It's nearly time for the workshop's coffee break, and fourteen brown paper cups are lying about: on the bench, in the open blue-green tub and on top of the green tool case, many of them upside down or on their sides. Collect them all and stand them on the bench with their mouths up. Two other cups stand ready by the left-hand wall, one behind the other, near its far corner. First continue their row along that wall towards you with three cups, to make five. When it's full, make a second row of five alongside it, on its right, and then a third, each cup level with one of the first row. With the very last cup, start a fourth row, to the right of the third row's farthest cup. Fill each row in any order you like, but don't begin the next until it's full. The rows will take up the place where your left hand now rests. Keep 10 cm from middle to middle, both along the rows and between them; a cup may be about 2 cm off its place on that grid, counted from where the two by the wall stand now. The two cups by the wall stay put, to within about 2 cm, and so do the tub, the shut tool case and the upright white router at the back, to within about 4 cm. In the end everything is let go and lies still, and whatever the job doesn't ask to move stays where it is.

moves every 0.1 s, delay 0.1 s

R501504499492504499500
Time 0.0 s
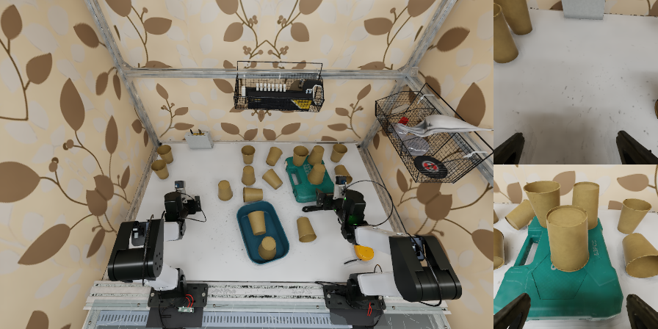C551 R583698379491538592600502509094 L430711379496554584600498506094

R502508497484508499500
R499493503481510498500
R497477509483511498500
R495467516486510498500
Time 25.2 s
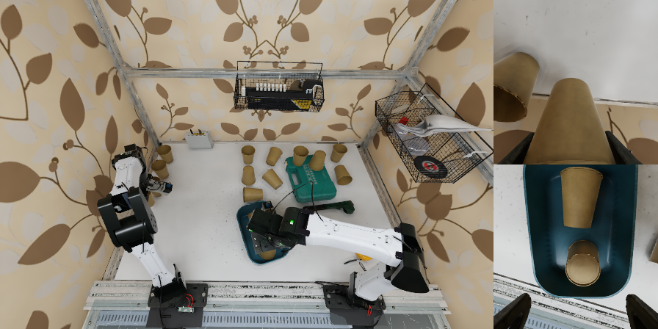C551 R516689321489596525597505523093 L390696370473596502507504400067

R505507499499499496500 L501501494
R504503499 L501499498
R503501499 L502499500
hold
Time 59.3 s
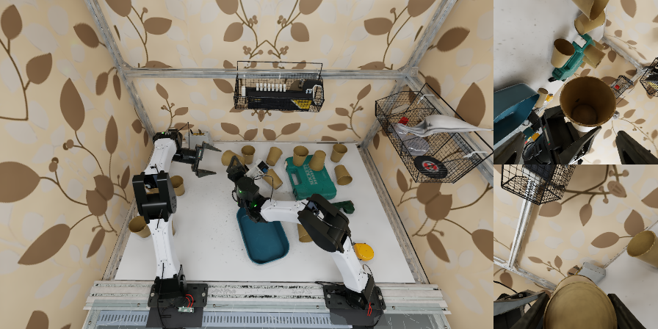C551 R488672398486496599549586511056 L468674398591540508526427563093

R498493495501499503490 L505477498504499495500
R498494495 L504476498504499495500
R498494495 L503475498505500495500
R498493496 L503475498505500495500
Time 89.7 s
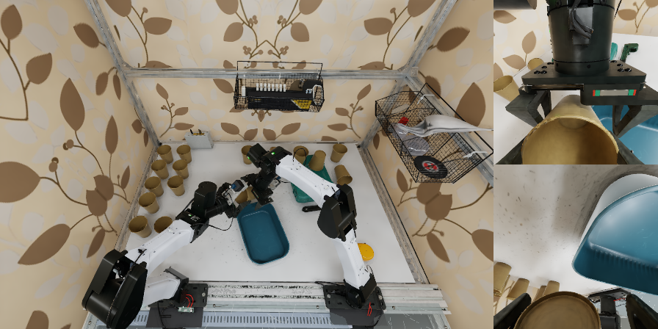C551 R500693363460590486553510416093 L495680362572539557556517419069

R531470515509498496500 L461526469481495515490
R542470520516498494500 L457519468480493512490
R558470526522497491500 L456514474478489509490
R568463530529496490500 L457508479478486507490
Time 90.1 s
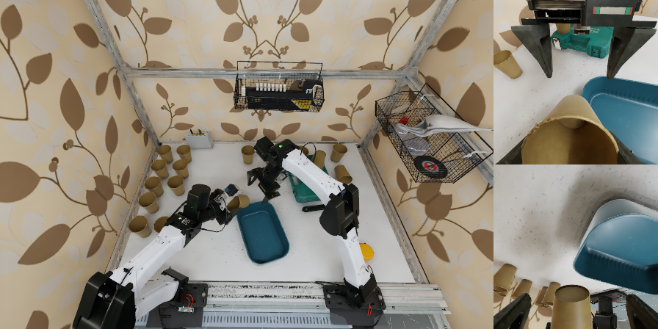C551 R508688367463592490553512416093 L485683356564553556559512420069

R576461535534495488500 L456507485477483506490
R580465538537494486500 L454508488476480505490
R583472540538492484500 L451511491474476504490
R585476542539491482500 L450513493474474503490
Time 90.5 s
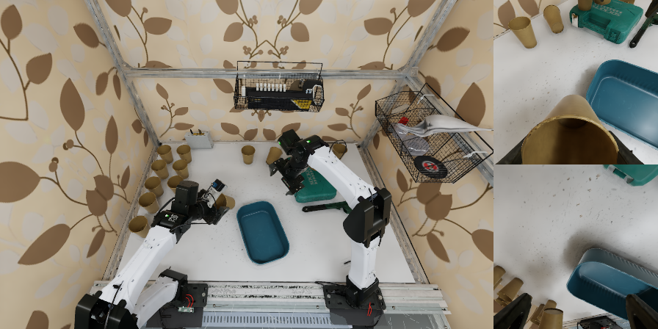C551 R533681374474596512557525422093 L472681355551565556572502431069

R586477545541490479500 L450514495474473503490
R586475548542489478500 L449515497474472503490
R586474551543488475500 L449515498475471503490
R586473554543488474500 L448514499476470503490
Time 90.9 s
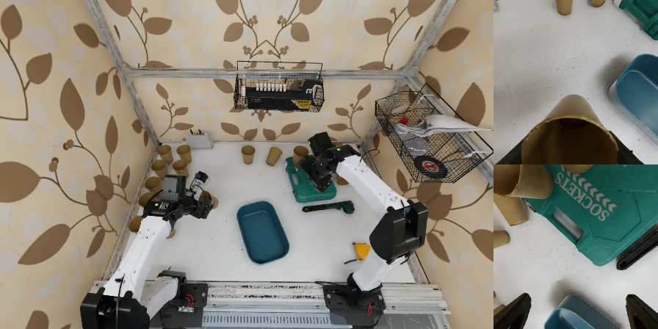C551 R561681382490592538568534435093 L456682357534577554589493455069

R584474556542487471500 L448515499478469503490
R582473558541487469500 L448515499478469503490
R575476560539486468500 L450515500480470503490
R569477561537485467500 L452514500480470503490
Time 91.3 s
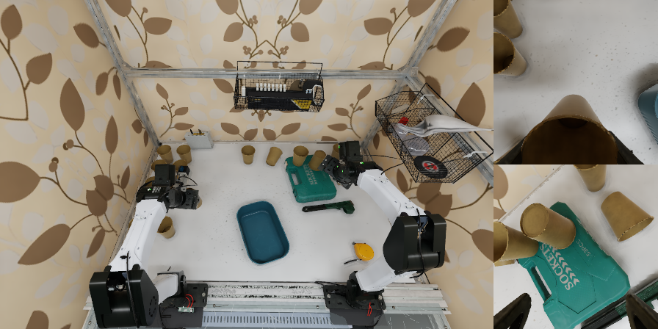C551 R589685392506579561581532451093 L441685362515587546599490486069

R556483564533481468500 L455515500482472503490
R544493566528478469500 L457515499483473503490
R526506565522474472500 L461515499485475503490
R512511561518471475500 L463515499487477503490
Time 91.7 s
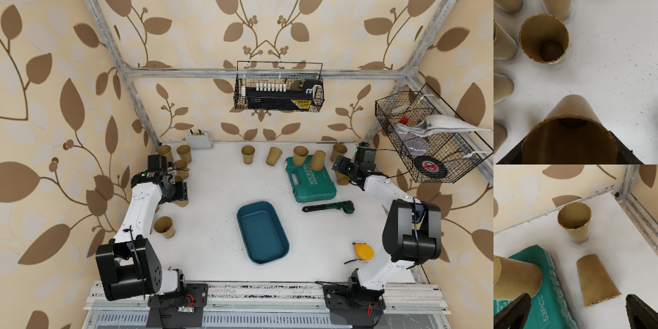C551 R609691406515563577594516469093 L427688366501593536599493515069

R506507556516472481500 L469515499490481503490
R505497555515474486500 L473515500491484503490
R508482549515483491500 L480515498493489502490
R510475542514491495500 L484515498495493502490
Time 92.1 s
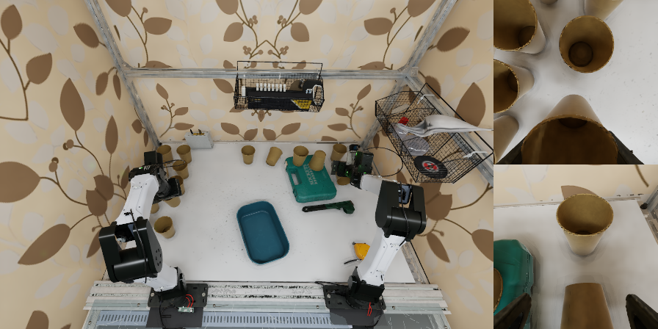C551 R612706419503560580600504493093 L419692369493595529595497532069

R507473532512496497500 L490514494496496501490
R506475526511498497500 L494514492495497500490
R505477519509499497500 L497514490494498500490
R504479515509499498500 L497515488493498499490
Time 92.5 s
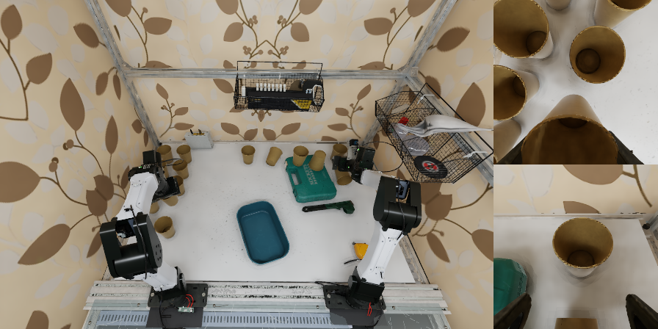C551 R614704426501556583600502497093 L416693371491595529593498536069

R504479513508499498500 L498514488494498500490
R504480512508499498500 L498513487494498500490
R504480512508499498500 L498513487494499499490
R503480512508500498500 L498511487494499499490
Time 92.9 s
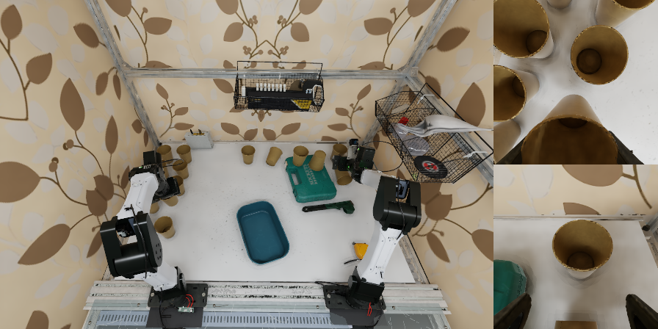C551 R614704426501556583600502498093 L416693371490595529593498536069

R503482511508500498500 L498509489494499499490
R502487508506500498500 L500507491495500500490
R501493504503500499500 L501505493496500500490
R500498502 L501503495
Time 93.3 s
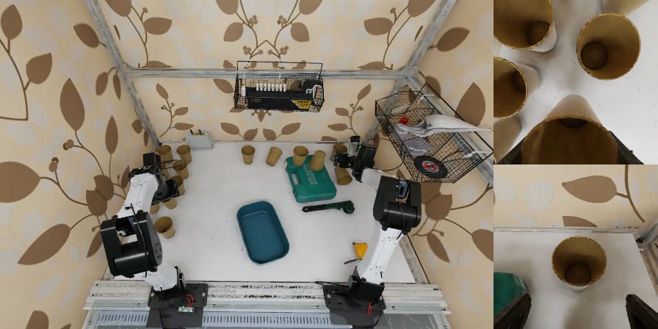C551 R615700429501551586600501498093 L415696369490596525593499537069

L501501498
hold
R500502499
hold
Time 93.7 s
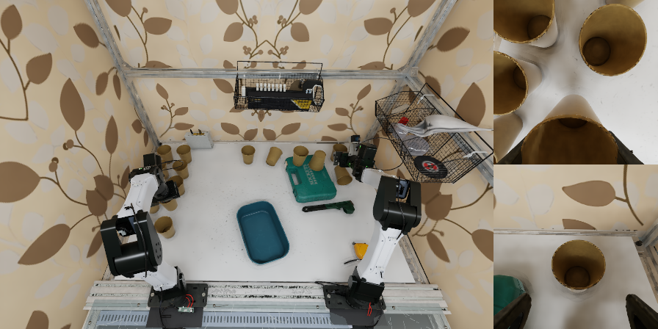C551 R615699429502550587600500498093 L415696368490597524593500538069

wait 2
R496506509500500500500 L500506504503501502490
R492511520501499500500 L499513508505501504490
R492521528499499500500 L499522507505501504490
R492528529497500500500 L499525509505501504490
R492525526 L499521509504501503490
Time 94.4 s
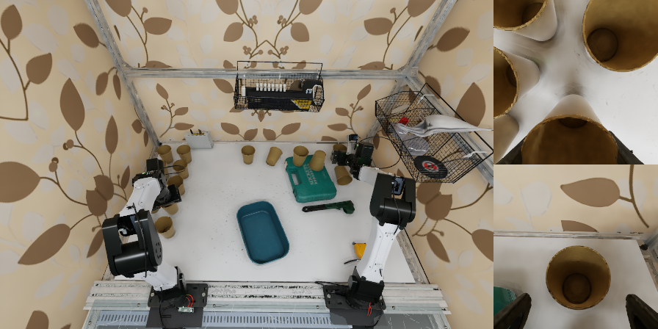C551 R615703436501549587600500499093 L415703366489597522593502537069

R494520522 L499517508504500502490
R496513515498501500485 L499509508504500501490
R497509510498501501485 L500505506503500501490
R497507504498501501473 L500504506503500501515
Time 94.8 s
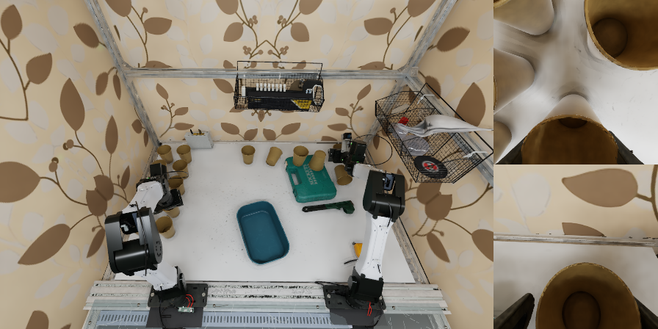C551 R614708443500549587600500500087 L415708365488597522593503537069

R496506500498501501480 L500504507503500501515
R496506498497501501489 L500504506503500500512
R496506498497501501491 L500500507
R496506498497501501491 L500498506
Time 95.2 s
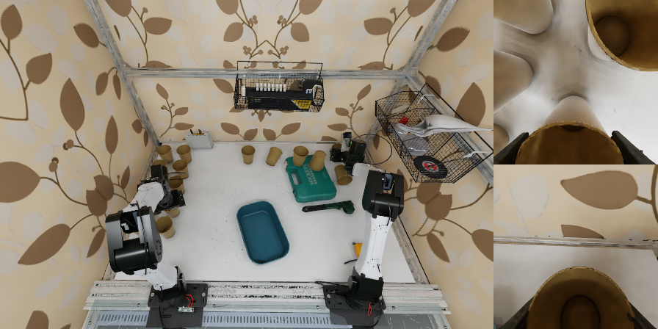C551 R614708444500549587600499500069 L415709366487597522593504537083

R496507498497501501491 L500498506
R496498496497501501490 L503489500500500499500
R497488495497500501490 L506480494497500499500
R499474496499500502490 L507467492497500498500
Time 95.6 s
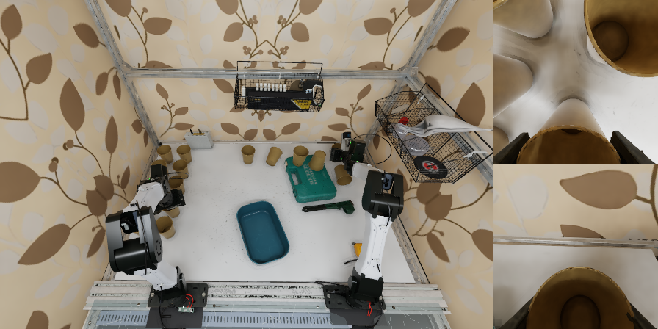C551 R614708445502549587600499499069 L415709366487597523593503537083

R500459498502500503490 L507456494
R493442499510500506490 L504450496503501499500
R487424501518499509490 L503450497506503500500
R478410500526497511490 L502452500508503500500
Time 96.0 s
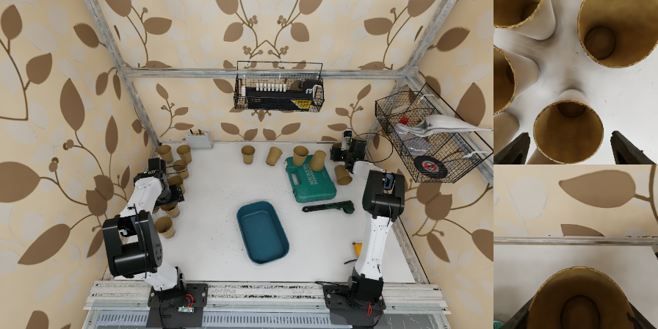C551 R614705444501551586600502497069 L416699366488597523593503537083

R471405498530495513490 L500452503509503501500
R463407493533493512490 L498451507511503502500
R458409489536492511490 L497449509513504503500
R452416483537490508490 L496448510515504503500
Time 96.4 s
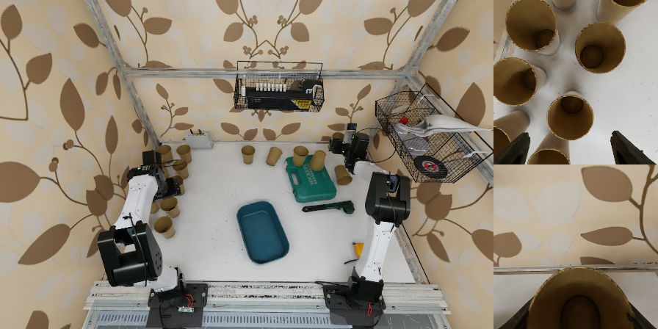C551 R606686443494531595599513502069 L416687368486594531594502535083

R447419480537490506490 L495447511516504504500
R440426476536489502490 L495446512518505504500
R435430472535490499490 L496445513518505505500
R429440469531491496490 L496444515519506505500
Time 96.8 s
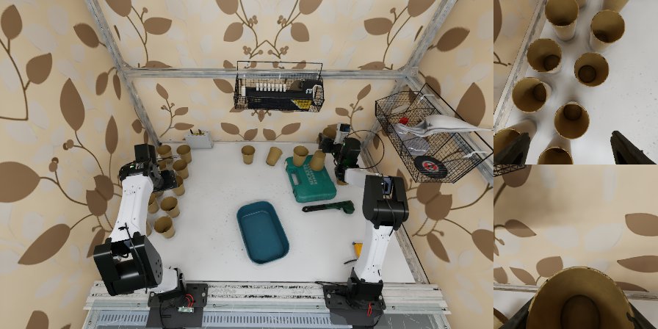C551 R587675440483506598597517516069 L415675371484589543594501533083

R427449468527492493490 L495443517520506506500
R426460467521495490490 L495444517521506506500
R427469467516497487490 L495445515521505506500
R428478467509499485490 L496447514520505505500
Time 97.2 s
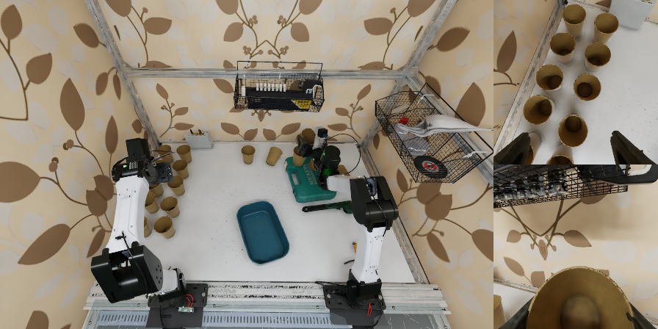C551 R559671432470492595595507531069 L413664374482581556596501530083

R429485467504500484490 L496447514519504505500
R431494467498502483490 L497451512517504505500
R433504467493503481490 L498455510516504505500
R435512466488504481490 L498461507514503504500
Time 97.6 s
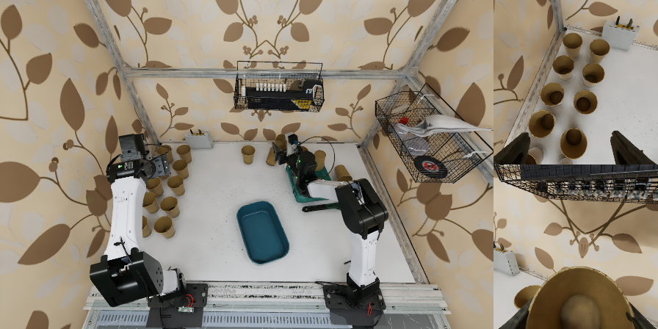C551 R534670424462494592593495537069 L412656377481574564596501528083

R436512466485505481490 L498464505512502504500
R438508465483505483490 L499468504511502503500
R439507464482505484490 L499471503510502503500
R441513462481505486490 L500474502509502502500
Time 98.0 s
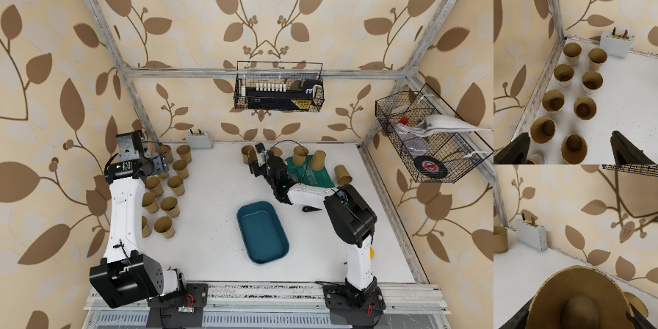C551 R502676410460517590589484542069 L412652379480570569596501527083

R442522461479505487490 L500475501508502502500
R441536460477505488490 L500476501508502502500
R441543458476504489490 L500476501508502502500
R443540457479503493490 L500478501507502502500
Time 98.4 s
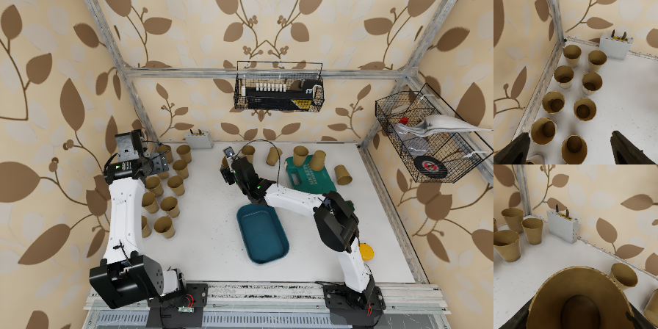C551 R479675399461532586587483546069 L412651379480569569596501527083

R445534457482502497490 L501484502505501501500
R449527459485501502490 L500493502
R451524462488499505490
R459522466491498506490 L500504501
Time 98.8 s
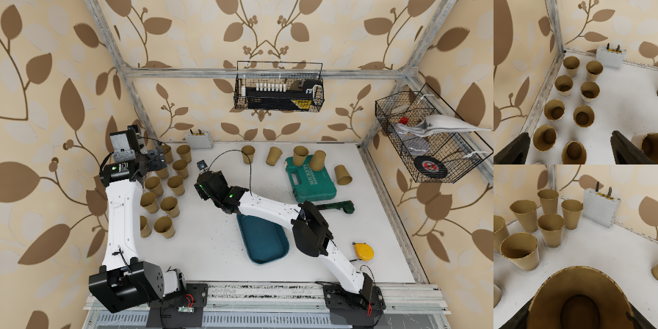C551 R453685383458547577585492552069 L412644379480564574597500526083

R464521469494497506490 L500504500
R474520475496497504490 L500504500
R479517479498496503490 L500504500
R487512487499497502490 L500504500
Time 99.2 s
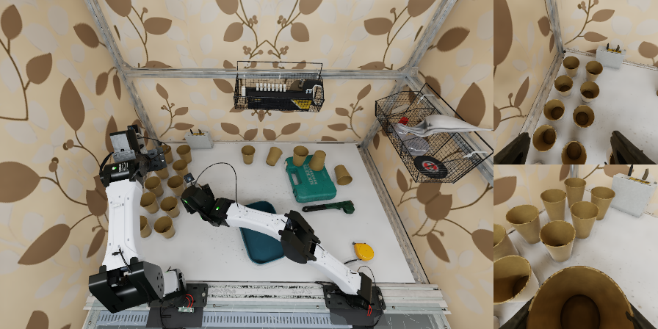C551 R441693372453550572583498556069 L412644379480564575597500525083

R492508493 L500504500
R496502498 L500504500
R497501501 L500504500
R498502501 L500504500
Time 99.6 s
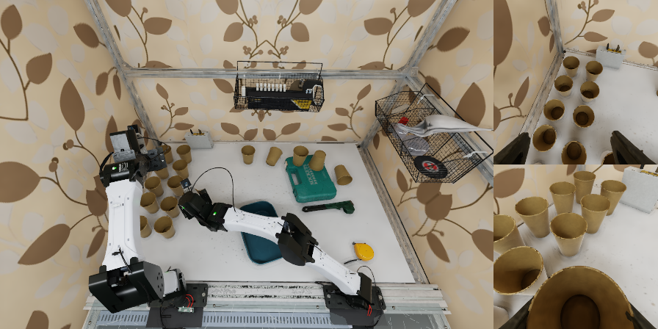C551 R439695369451551571582498557069 L412644379480564575597500525083

R498502501 L500504500
R498501501 L500504500
R498502501 L500504500
R499502501 L500503500
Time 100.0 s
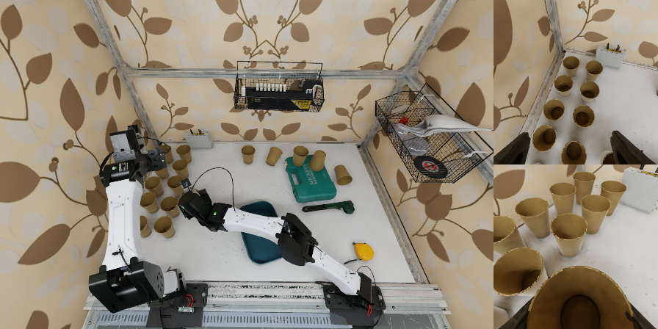C551 R439695369451550571582499557068 L412644379480564574597500525083

R500503500 L500503500
R500502500 L500502500
hold
hold
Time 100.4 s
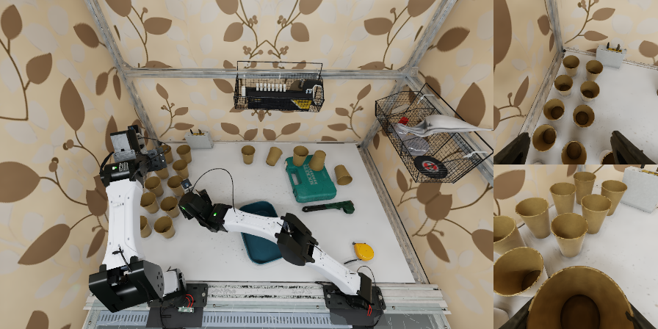C551 R438696369450550571582500557068 L412645379480564574597500525083

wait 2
R498499503501500505490 L507505504499504499500
R496499506502500511490 L514509508498508498500
R498517507501500510490 L521511511498511498500
R500527508500501508490 L526511513499514497500
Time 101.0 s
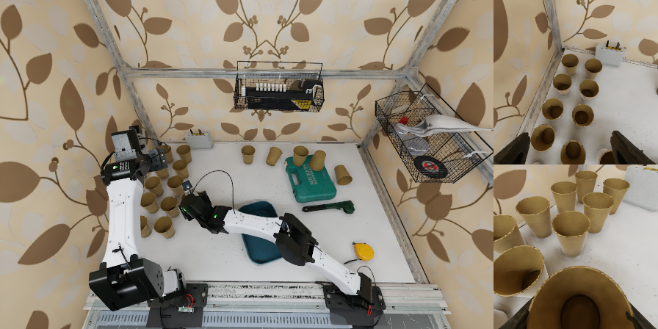C551 R438700369449548571582502558068 L413647380482566573597500524083

R500520508501501506490 L531506513501516497500
R501518509501501504490 L532501515503517497500
R503514507 L536498518505518496500
R503509506500501501490 L538498519505520496500
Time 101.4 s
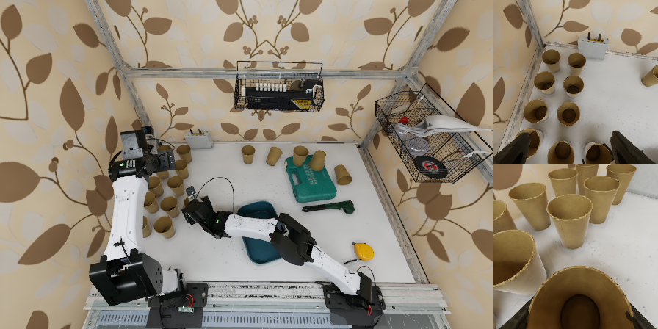C551 R438708369447547571581505558068 L421650383495567574599496511083

R502504505500501500515 L541499520506521496500
R503505504499501499515 L544499521506522495500
R503505504500501499511 L548498522507523495500
R503504505 L549498523507523495500
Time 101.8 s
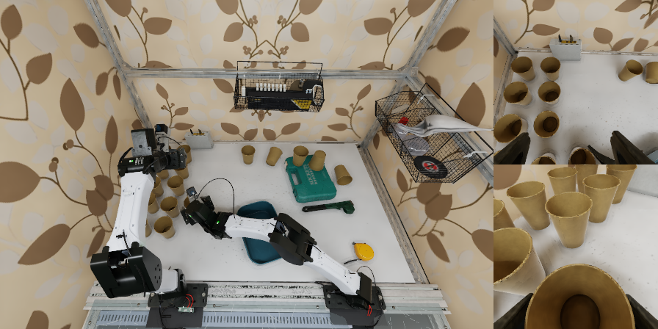C551 R438709369446546571581506558082 L433652389512566574599491492083

R505494499 L552499523508523495500
R508486494500502497500 L554499523508523494500
R512474490500502498500 L557500523509523494500
R515457489500503501500 L558502523509523494500
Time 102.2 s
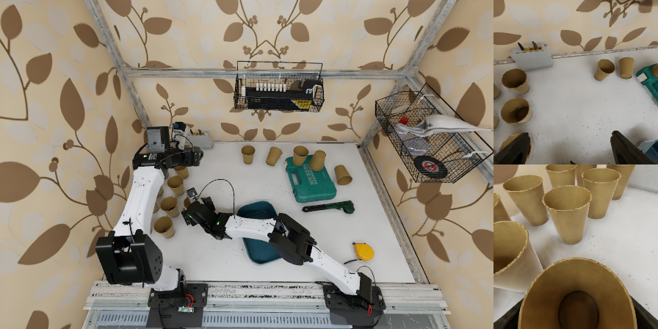C551 R439711369448548570582505557082 L448655395531562572595485472083

R523442486499504506500 L559502523510522494500
R529431486499506512500 L560503522510522494500
R543435487496507513500 L561503522511520494500
R552443490495507514500 L562503522512519494500
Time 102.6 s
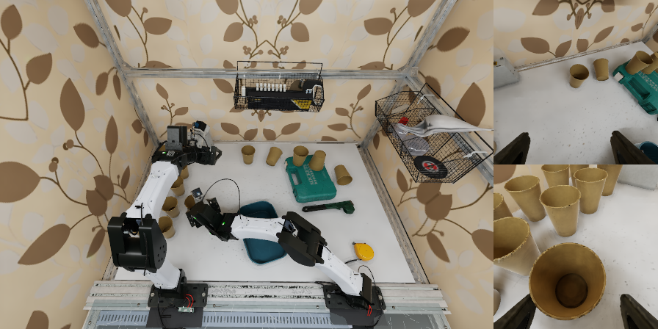C551 R447704364449550570583508555082 L466659401549557566586482453083

R562453490493507512500 L563503522514517495500
R568459489493506510500 L563503522515515495500
R574461491493505507500 L564504521516512495500
R577463491493504505500 L564504521517510494500
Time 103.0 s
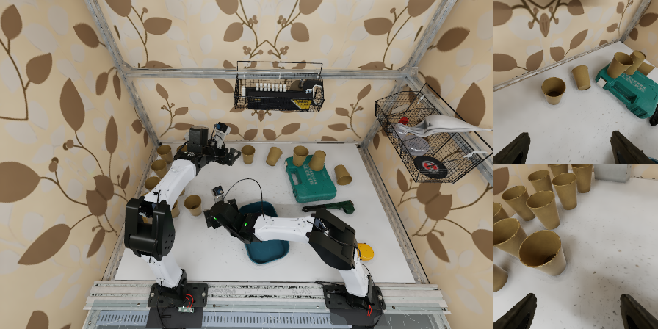C551 R464697359450553569585515550082 L483664406560551562577483439083

R579464491494502502500 L564505520518507494500
R581469490494499497500 L563507520518503495500
R583474490495497493500 L561509519518500495500
R583479489496494489500 L561510518518498495500
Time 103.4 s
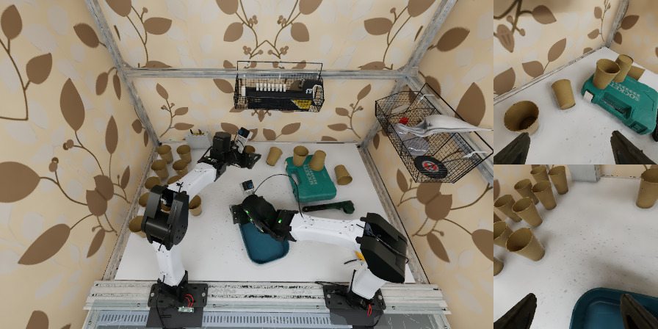C551 R493686356452556567587522544082 L507672410569540560569489428083

R581482489497492487500 L558512517517497495500
R578484488498490485500 L556512517516496496500
R573486488499490485500 L553510516515495496500
R570488487499489485500 L551504517515495496500
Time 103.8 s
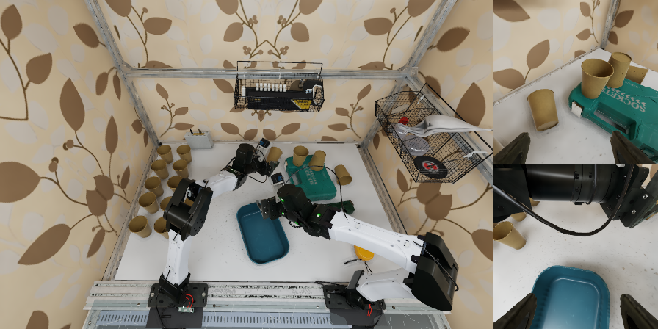C551 R518677356455560566588516545082 L527685411571534562567495426083

R564490488500490485500 L547500515512495496500
R559490490500492486500 L543501514510496497500
R549491491501494488500 L536501512506497498500
R543491493501496491500 L531502511504498498500
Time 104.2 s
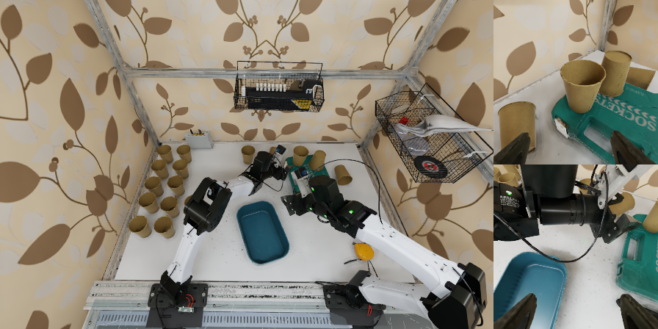C551 R539671357460563567588506547082 L543692413570530565568500427083

R530490494502498494500 L523498510503499498500
R521488495502500497500 L517496508
R511490494502499498500 L510495506
R506491494 L506495504
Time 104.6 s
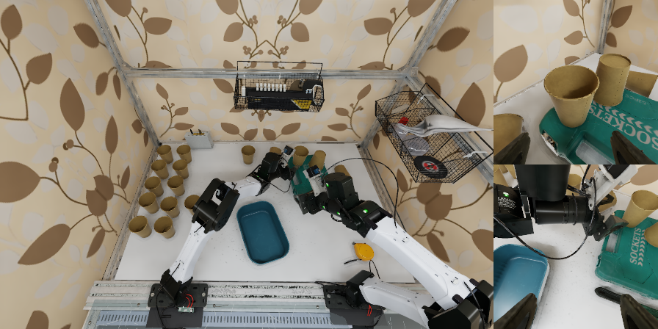C551 R548670357464565568589501546082 L549693414570528566568501427083

R504490495 L505496503
R504490495 L504496503
R504490495 L505496503
R504490495 L504496503
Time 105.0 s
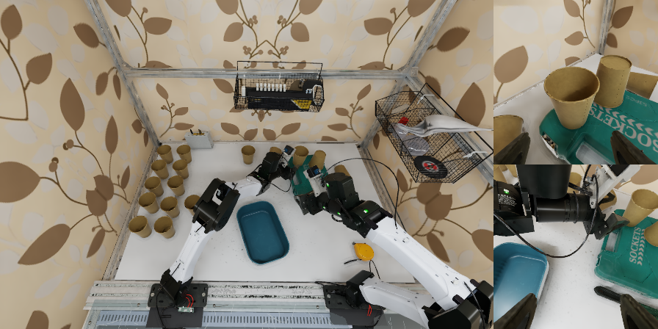C551 R549671357465565567589501546082 L550693415570528566568501427083

R503490496 L504497502
R501492498 L502499501
R500496499
hold
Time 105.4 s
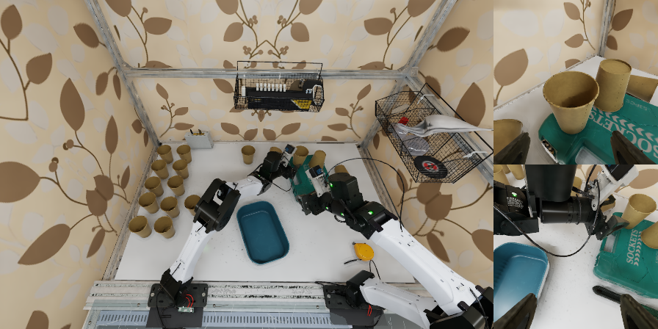C551 R550668356464564568588500547082 L551692415570527566569501427083

hold
hold
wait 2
L506509506498500501500
L513518512496500503500
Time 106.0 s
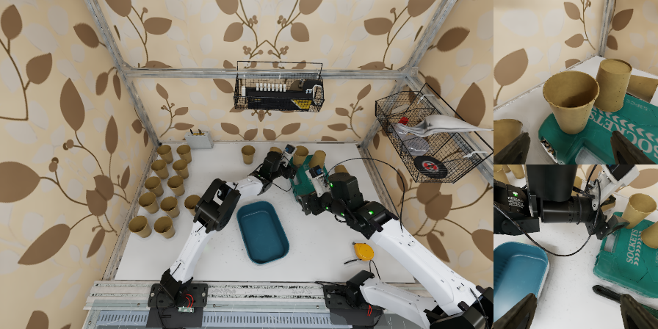C551 R550668356464564568588500547082 L551692416570527566569501427083

L520524518495500504500
L523529519495500504500
L522524517496500503500
L519517516497500502500
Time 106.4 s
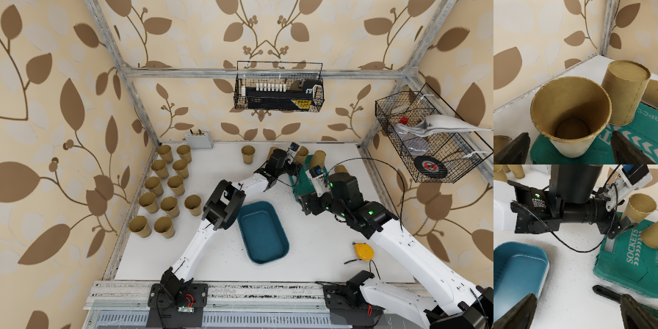C551 R550668356464564568588500547082 L557696422570528566569501427083

L513508511499500501492
L508501508500500500492
L503501503500500501476
L501501501499500501480
